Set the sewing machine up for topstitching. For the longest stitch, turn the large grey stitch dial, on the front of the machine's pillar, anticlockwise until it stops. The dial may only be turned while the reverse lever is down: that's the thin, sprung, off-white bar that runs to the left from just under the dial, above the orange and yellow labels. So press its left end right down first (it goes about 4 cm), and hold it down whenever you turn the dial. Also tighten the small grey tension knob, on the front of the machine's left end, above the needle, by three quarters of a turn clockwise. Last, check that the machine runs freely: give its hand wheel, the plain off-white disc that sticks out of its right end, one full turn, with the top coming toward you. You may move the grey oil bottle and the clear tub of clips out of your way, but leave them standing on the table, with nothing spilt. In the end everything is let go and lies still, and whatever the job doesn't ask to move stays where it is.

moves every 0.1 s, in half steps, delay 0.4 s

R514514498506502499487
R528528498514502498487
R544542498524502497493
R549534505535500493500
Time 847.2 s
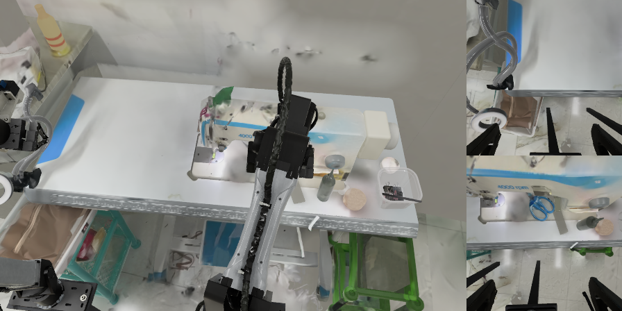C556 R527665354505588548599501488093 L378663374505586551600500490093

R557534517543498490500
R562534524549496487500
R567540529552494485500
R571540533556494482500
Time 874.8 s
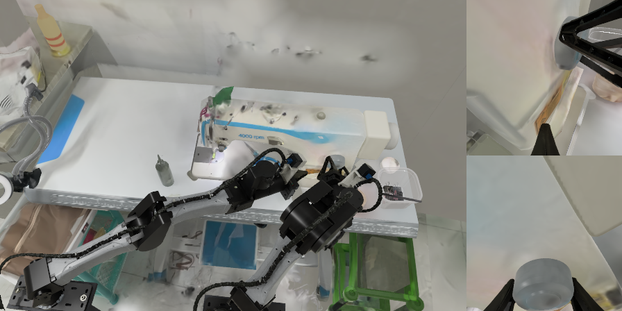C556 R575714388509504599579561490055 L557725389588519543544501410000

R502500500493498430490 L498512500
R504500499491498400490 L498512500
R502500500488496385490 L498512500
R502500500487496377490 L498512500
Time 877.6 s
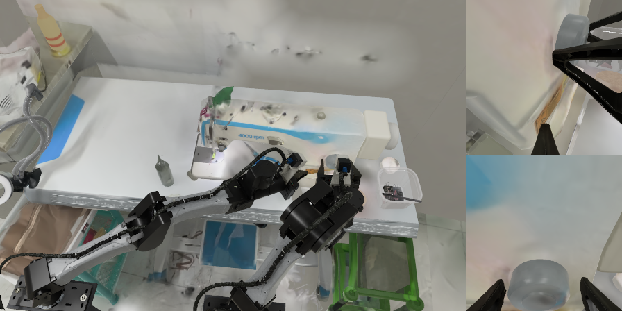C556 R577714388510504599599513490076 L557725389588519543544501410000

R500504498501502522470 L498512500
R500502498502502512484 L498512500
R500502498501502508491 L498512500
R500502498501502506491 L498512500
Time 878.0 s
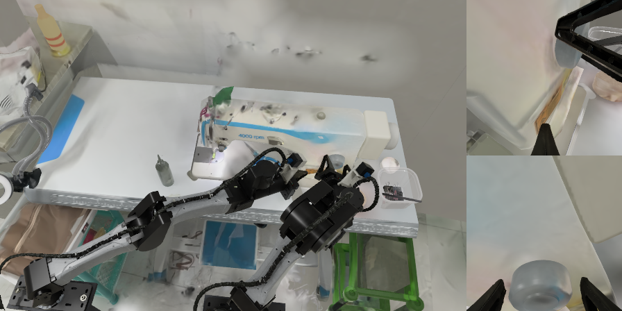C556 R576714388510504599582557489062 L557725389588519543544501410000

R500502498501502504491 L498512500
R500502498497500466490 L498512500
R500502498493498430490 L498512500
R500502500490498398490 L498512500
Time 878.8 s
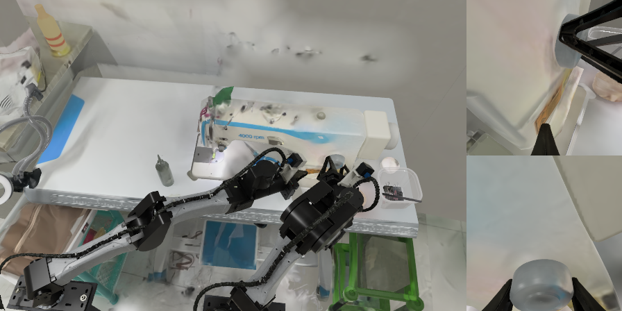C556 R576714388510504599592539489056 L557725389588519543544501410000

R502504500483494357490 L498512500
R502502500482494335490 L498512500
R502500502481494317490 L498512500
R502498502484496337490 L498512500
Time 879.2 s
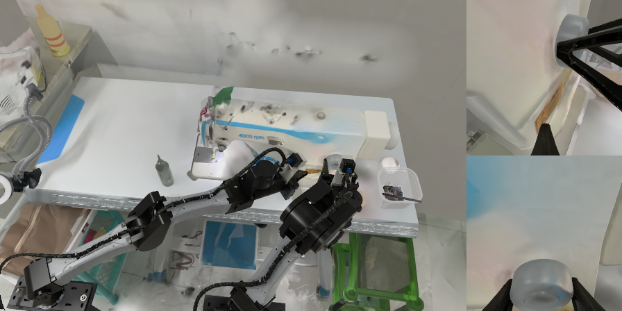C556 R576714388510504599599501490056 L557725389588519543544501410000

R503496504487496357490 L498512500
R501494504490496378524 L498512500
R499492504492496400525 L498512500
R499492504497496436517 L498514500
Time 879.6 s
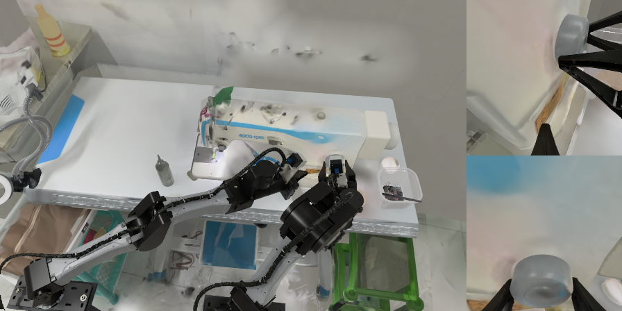C556 R577715388510506599594468493057 L557725389588519543544501410000

R499494504499498462500 L498512500
R499494504499498478500 L498512500
R499498504500498484500 L498512500
R498498488498500488500 L498512500
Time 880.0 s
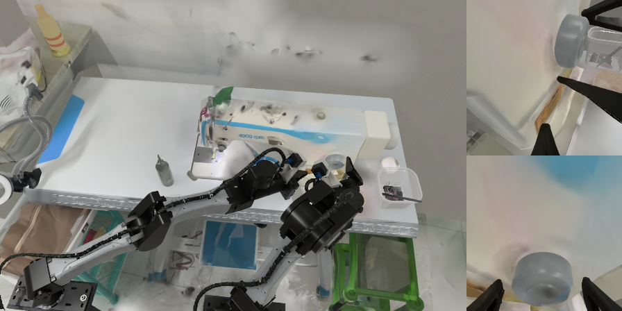C556 R578715388510506599572430497080 L557725389588519543544501410000

R498498472499500492500 L498512500
R498498456 L498512500
R496498442 L498514500
R498490440 L498512500
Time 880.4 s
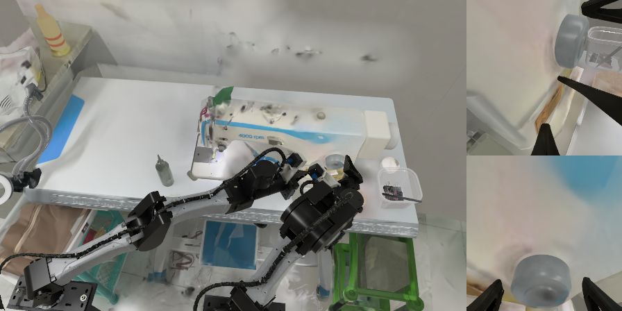C556 R578714388510505599565424497080 L557725389588519543544501410000

R496478444 L498512500
R491472465505494495500 L498514500
R489474481505494495500 L498514500
R487482492504494497500 L498512500
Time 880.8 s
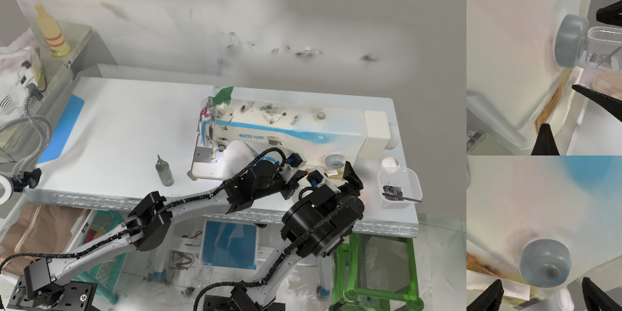C556 R578717381512507599566425497080 L557725389588519543544501410000

R487484494 L498512500
R489486493 L498512500
R489486493 L498512500
R491486495 L498512500
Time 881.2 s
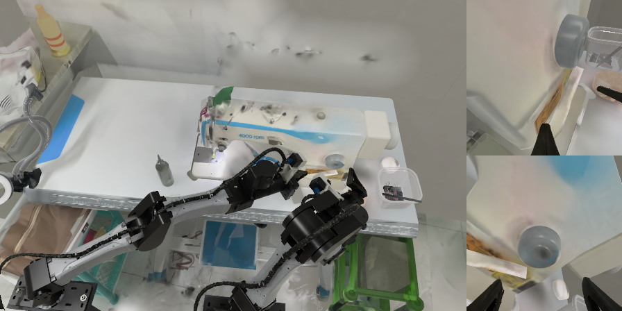C556 R579715377512506599565424497080 L557725389588519543544501410000

R495490497 L498512500
R499496496 L498512500
L498512500
L498512500
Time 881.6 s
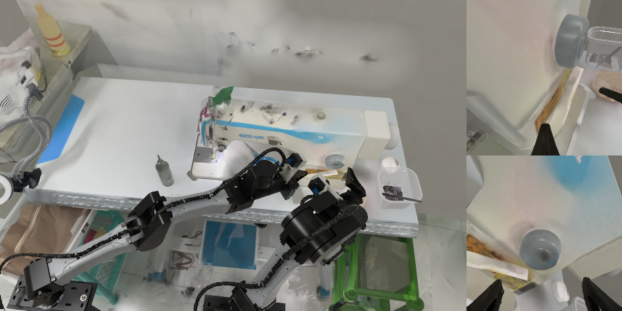C556 R577713377510505599564423498080 L557725389588519543544501410000

L498512500
L498512500
L498512500
R499502508501500522500 L498512500
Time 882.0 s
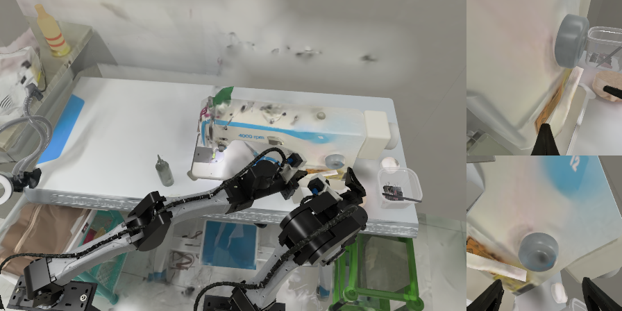C556 R577713376510505599564423497080 L557725389588519543544501410000

R498504518504502542500 L498512500
R498508533508502574500 L498512500
R500510544509504600500 L498512500
R504512556512506617500 L498514500
R508516557510508630500 L498512500
R513520549508508618500 L498512500
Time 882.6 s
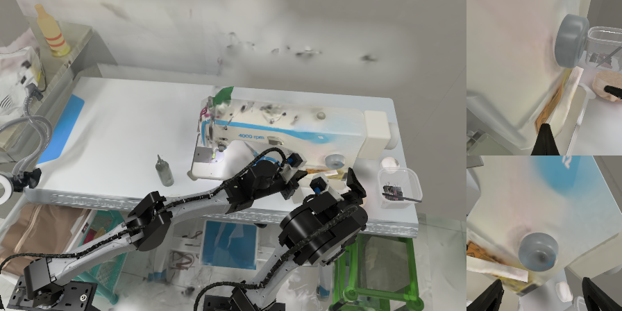C556 R576713377509505599575434496080 L557725389588519543544501410000

R514520543506508604500 L498514500
R514524528502508572500 L498514500
R511526519498506545500 L498512500
R510524513495506525500 L498512500
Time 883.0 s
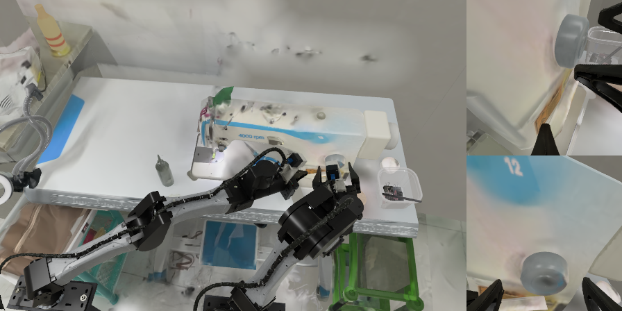C556 R575712385507502600598483493080 L557725389588519543544501410000

R510522511496504515500 L498512498
R508522511495504509462 L498512500
R508520511497502505462 L498514500
R505518509496502503480 L498512500
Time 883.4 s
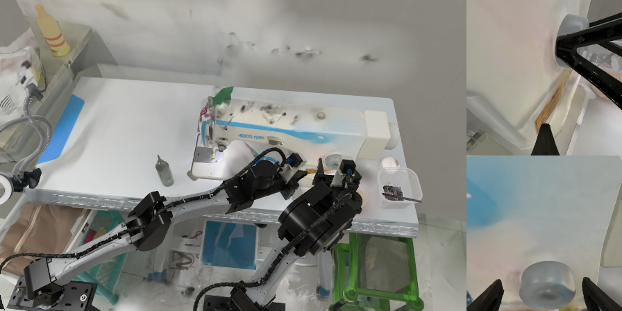C556 R575712387508502600599510491080 L557725389588519543544501410000

R499516510496498503490 L498512500
R499516510496498503490 L498514500
R499516510496498503490 L498512500
R499516510494498473490 L498512500
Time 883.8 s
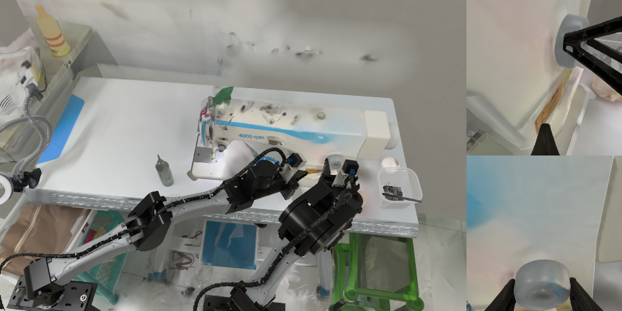C556 R576713387511503599599513489054 L557725389588519543544501410000

R499516510490496445490 L498512500
R497516510489496417490 L498512500
R499516510485496389490 L498514498
R499516510483496371490 L498512500
R499514510483496357490 L498512500
R502514512481496343490 L498512500
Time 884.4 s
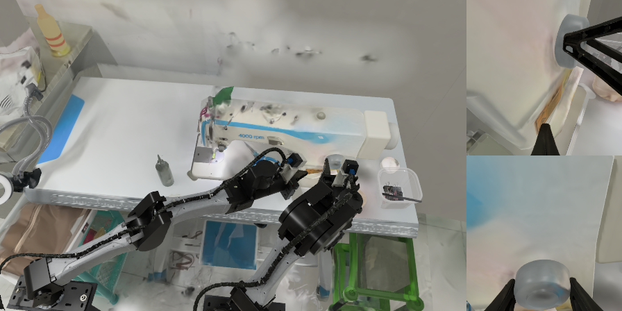C556 R576713387510503599599508489053 L557725389588519543544501410000

R502514512481496329490 L498512500
R504516512481498347490 L498514500
R504516512483500361490 L498512500
R510520511485504389528 L498512500
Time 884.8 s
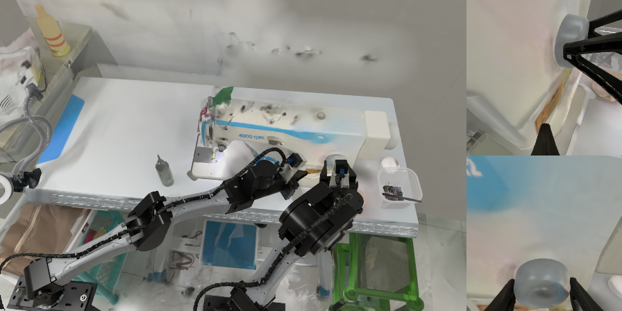C556 R576713387509503600598481492054 L557725389588519543544501410000

R500500500500500500529 L498514500
R500500500500500500518 L498512500
R498496498503498520500 L498512500
R498498498501498506500 L498512500
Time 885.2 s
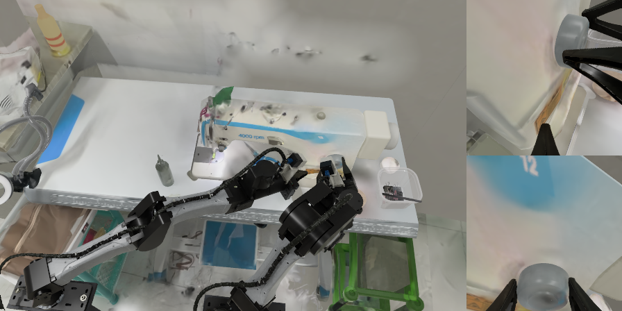C556 R575712387507502600587451495061 L557725389588519543544501410000

R498498498 L498512500
R498498498 L498512500
R498498498 L498512500
R498498482 L498512500
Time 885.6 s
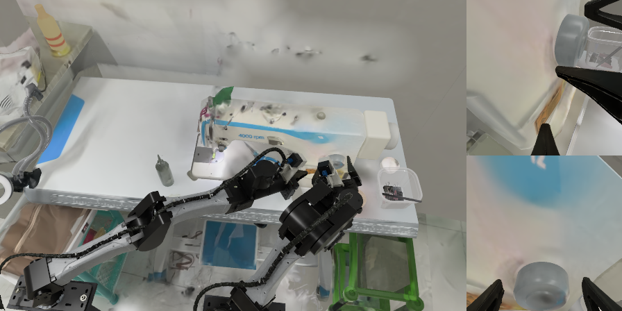C556 R576712387507502600587451495079 L557725389588519543544501410000

R496498468 L498512500
R496500454 L498512500
R496494444 L498512500
R499484446505498495500 L498512500
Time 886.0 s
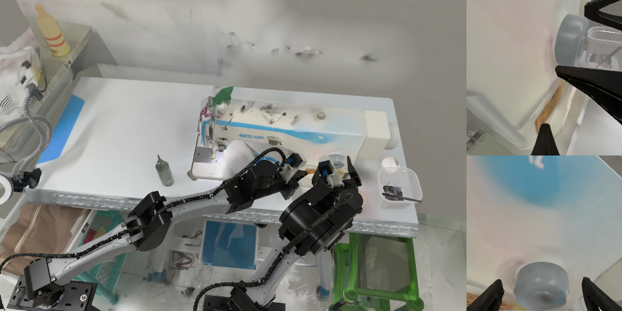C556 R575713387507503600587452495079 L557725389588519543544501410000

R499478452505498493500 L498512500
R496478468505496491500 L498512500
R494478483505496493500 L498514500
R491480493505496493500 L498512500
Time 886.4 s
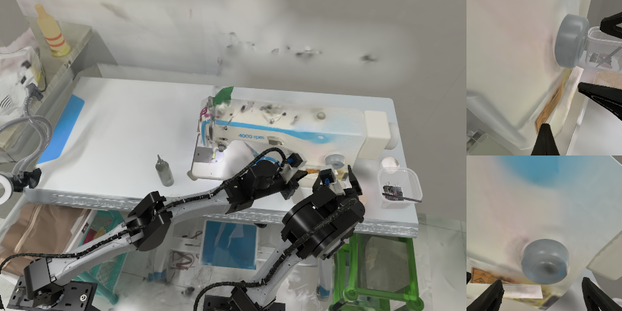C556 R576715380508505600589454495079 L557725389588519543544501410000

R491482495503496494500 L498512500
R493484495503498494500 L498512500
R493486495503498495500 L498512500
R495488495 L498512500
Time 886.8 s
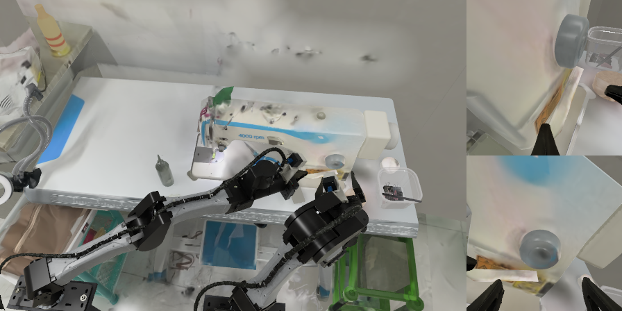C556 R577714376508504600588453495079 L557725389588519543544501410000

R497492496 L498512500
R500494498 L498512500
L498514500
L498512498
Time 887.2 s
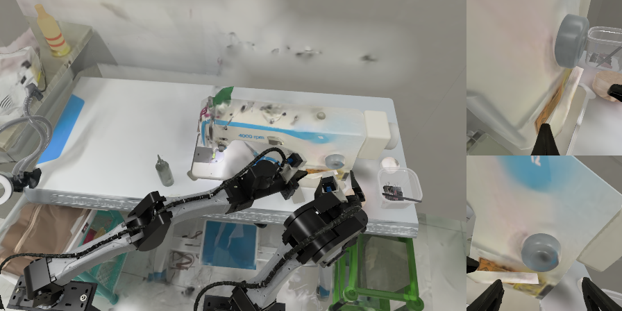C556 R576713376506502600588452495079 L557725389588519543544501410000

L498512500
L498514500
L498512500
R509492495498500502514 L498512500
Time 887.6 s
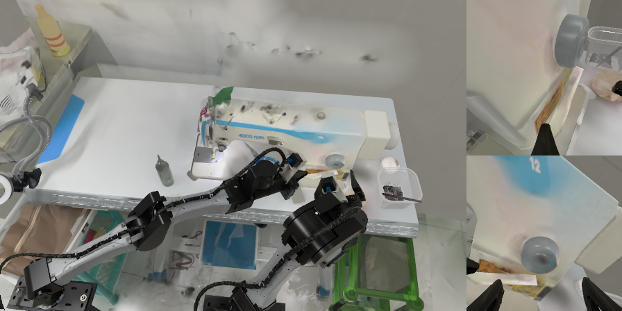C556 R576712376506501600587451495079 L557725389588519543544501410000

R519484489499502504514 L498512500
R532472484498506529507 L498512500
R542468484495510551500 L498512500
R555466487494514577500 L500492500500498500500
R565468489493518594500 L500474502502498498500
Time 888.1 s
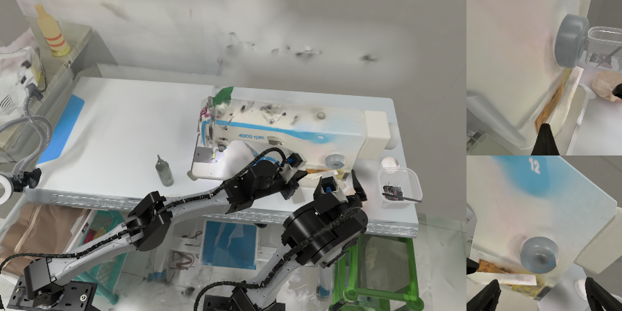C556 R577710374507501600588452494093 L557725389588519543544501410000

R576476492491522610500 L502452502503500494500
R582484495488524621500 L504432499505500491500
R587488500486526631500 L504418497507500489500
R589492504484528637500 L506404497506500487500
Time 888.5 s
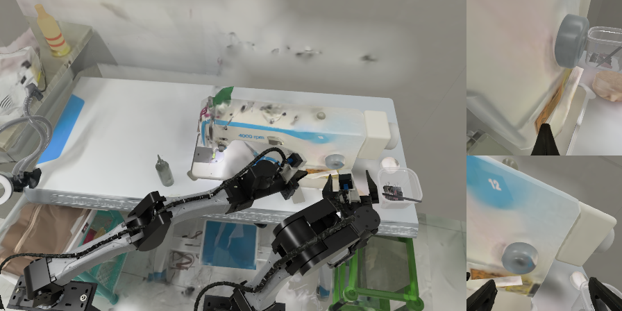C556 R583703372512503599596474489093 L557725389588519543544501410000

R586498510485530639500 L507398495508500487500
R583506515485530641500 L509390493508500485500
R576528528483530644500 L509390495510500483500
R573550534481528646500 L509390495510500483500
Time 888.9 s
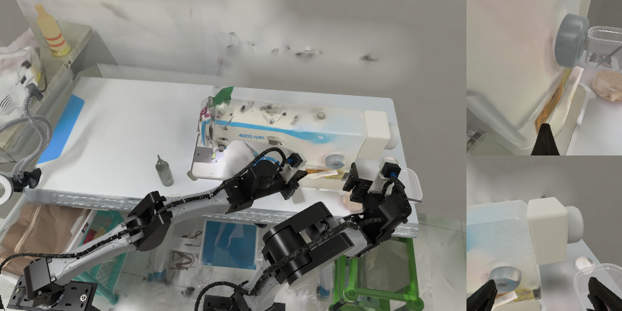C556 R597694372518514597594526479093 L557726389588521543544501410000

R556560543481528642500 L511388494511500480500
R543558549480526636500 L511388494511500480500
R527554551481524616500 L511388494511502480500
R514554557483518599500 L511388494511502480500
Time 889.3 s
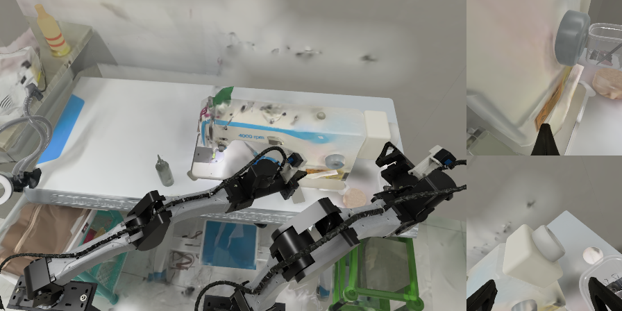C556 R611686377517527595561573468093 L557726389588522543544501410000

R499556555485512571500 L509392495509502481500
R497554551488508546500 L510398497511500478500
R494548531490504530500 L508406499511500478500
R496536519492502517500 L508430501510500483500
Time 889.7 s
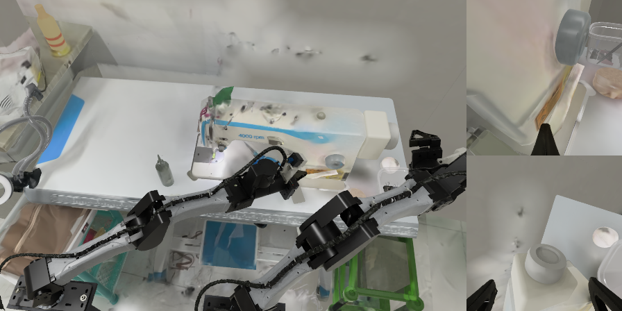C556 R620686384510538592511591461093 L557725389587524543544501410000

R501528510495502509500 L504470501505500491500
R503524510495500505500 L502494500
R503524510 L504490499503500494500
R503524510 L504490499503500494500
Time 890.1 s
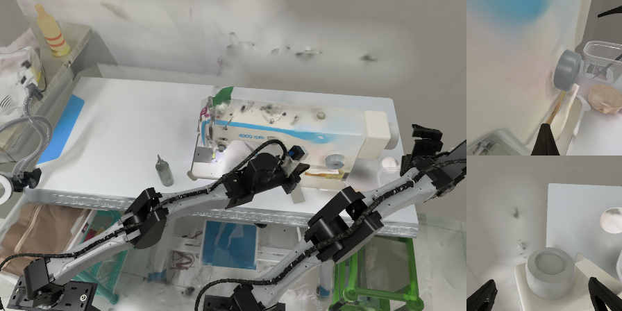C556 R619690389505543590493590458093 L557714389588517544544501410000

R501524508 L504488501503500494500
R497520508 L504490499503500494500
R497508506 L504492499
R499498504 L502496500
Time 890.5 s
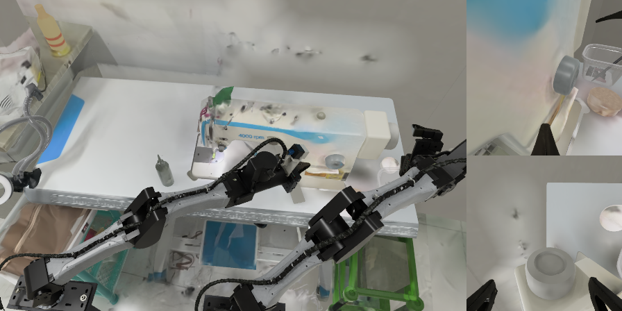C556 R620690389505543590492590457093 L557714389588517544544501410000

R502494502
R502496500 L502504498
L502506498
L502508498
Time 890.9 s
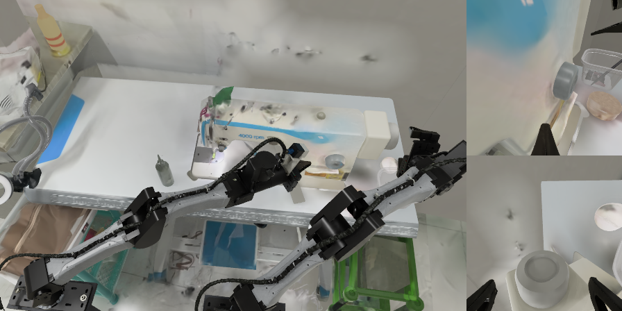C556 R619693390504545589490589455093 L558712390589514544544501410000

L502504498
hold
hold
hold
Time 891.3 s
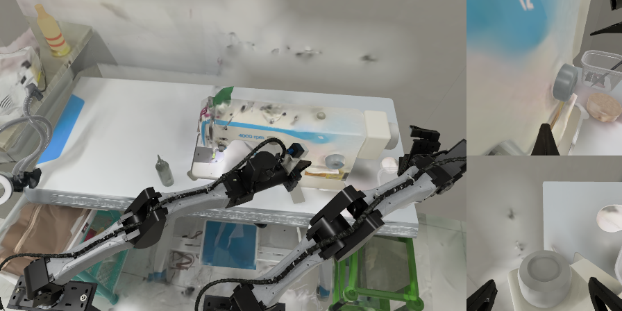C556 R619693391504545589491589456093 L558712390589513544544501410000

hold
hold
hold
L496498499498498498500
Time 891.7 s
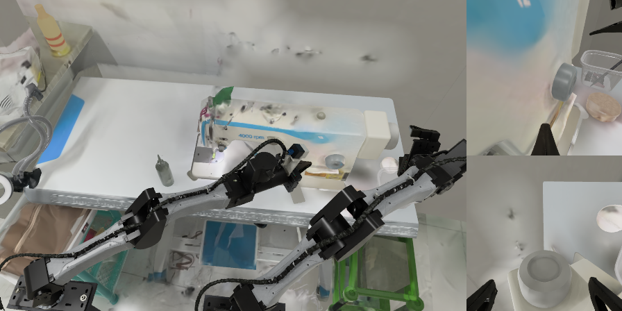C556 R619693391504545589492589456093 L558712389589513544544501410000

L494494497497496496500
L489488491495494493500
L486466490494490489500
L480454489492488487500
L477454491492484485500
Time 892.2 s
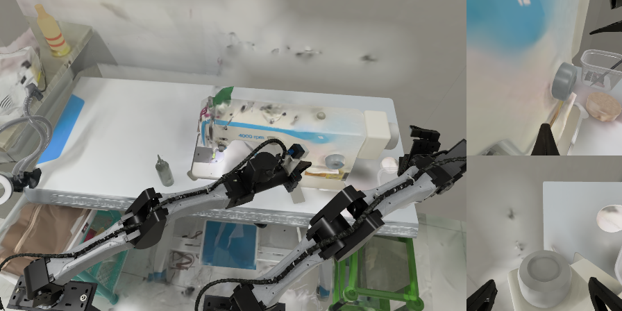C556 R619693391504545589492589456093 L558715389589514544544500410000

L467438494491482477540
L463420497492478471540
L455396496493474463530
L451376497494472454505
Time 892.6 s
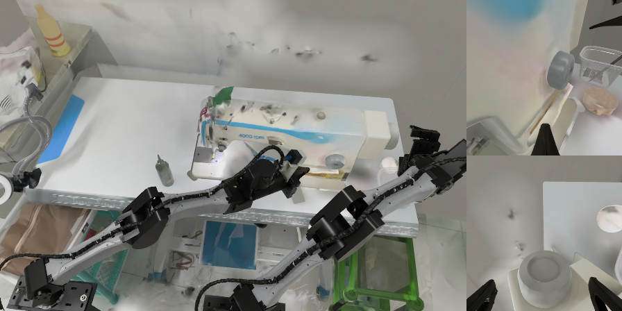C556 R619693391504545589492589456093 L556718386587515546547497412000

L443372494493468450500
L437378494493466446500
L425388494489464445500
L415398495486460443500
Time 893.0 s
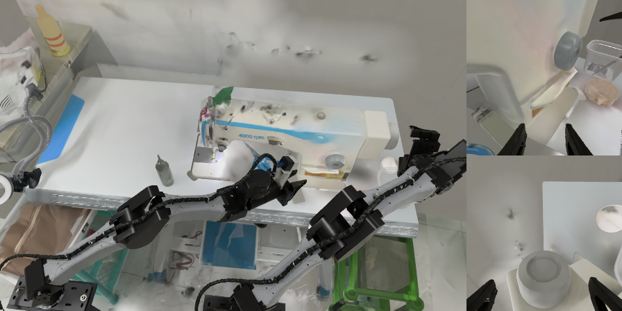C556 R619693391504545589492589456093 L550720383583515554555488418043

L401404499482456440500
L393404502481452434500
L374408507478446426500
L358416509473440421500
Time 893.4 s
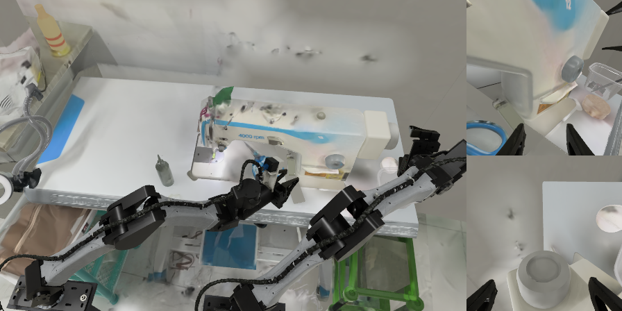C556 R619693390504545589491589456093 L539715380574505567566471430043

L337428520468432414500
L326436530465428408500
L336446542468430412500
L347460551471434417500
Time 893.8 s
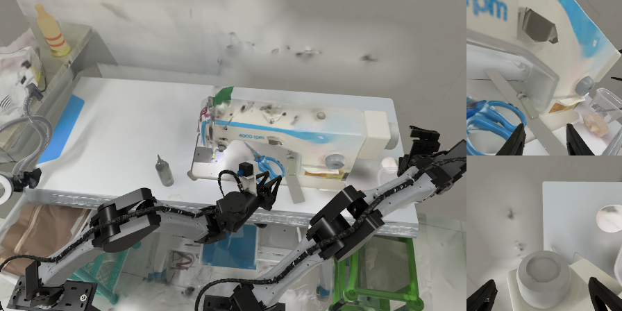C556 R619693390504545589491589456093 L524712379558498582570450449043

L378472555477446433500
L395484561481458450500
L426488546488472469500
L449488525492482483500
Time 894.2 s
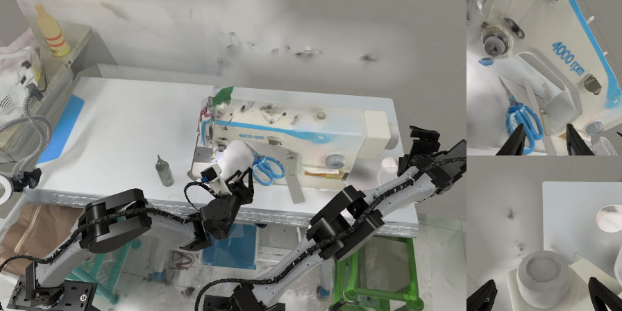C556 R619693390504545589491589456093 L502709382525497597554417484043

L469484508497490490500
L476480503497494496500
L478478503
L480476501
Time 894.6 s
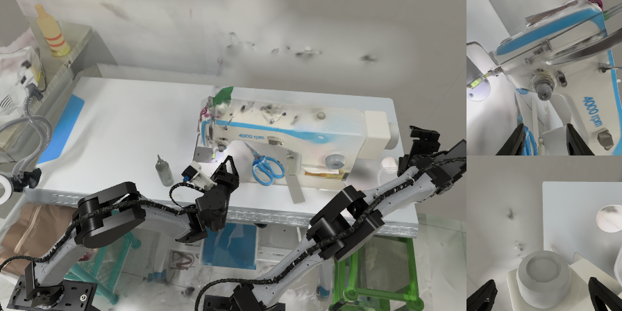C556 R619693390504545589491589456093 L493711389511500599542409496043

L484476500
L490484501
L494498503
L496510503
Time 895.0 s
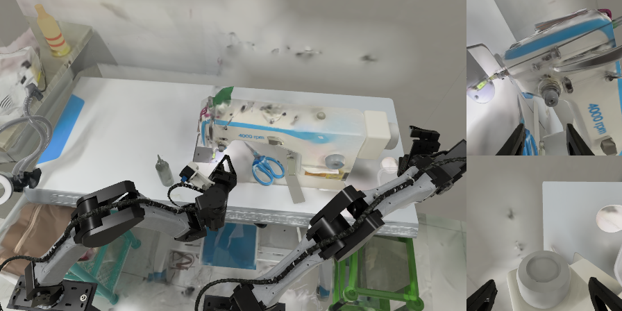C556 R619693390504545589491589456093 L492710388509501600541409497043

L496510503
L498506502
L498504502
L500504502
